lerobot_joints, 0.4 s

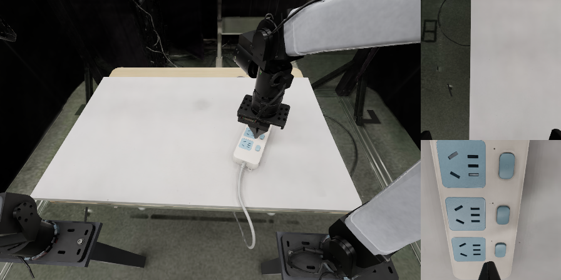R joints 28 97 66 -60 0 49, 257 -161 72, 0 0 -100, -36 -93 0, 0. L joints 14 76 98 -85 7 11, 267 342 312, 46 -1 -89, 1 -100 2, 95. Camera -48 -67 461, 59 5 -81, 5 -100 -2
{"right_j1.pos": 27.9, "right_j2.pos": 96.9, "right_j3.pos": 66.2, "right_j4.pos": -59.5, "right_j5.pos": 0.1, "right_j6.pos": 48.9, "right_grip.pos": 0, "left_j1.pos": 13.6, "left_j2.pos": 75.8, "left_j3.pos": 97.5, "left_j4.pos": -85.0, "left_j5.pos": 7.1, "left_j6.pos": 11.3, "left_grip.pos": 100}

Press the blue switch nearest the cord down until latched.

{"right_j1.pos": 27.8, "right_j2.pos": 95.5, "right_j3.pos": 59.2, "right_j4.pos": -54.4, "right_j5.pos": -0.1, "right_j6.pos": 48.8, "right_grip.pos": 0, "left_j1.pos": 13.6, "left_j2.pos": 75.8, "left_j3.pos": 97.5, "left_j4.pos": -85.0, "left_j5.pos": 7.1, "left_j6.pos": 11.3, "left_grip.pos": 100}
